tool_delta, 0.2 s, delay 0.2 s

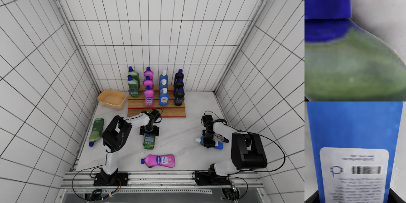R 392 868 348, 20 98 -1, -17 2 -99, 72. L -21 874 408, 2 100 2, 99 -2 -11, 91. Camera 889, 0 76 64, 100 1 0

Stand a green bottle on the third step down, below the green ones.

R498503507497502499520 L503503500499500500473
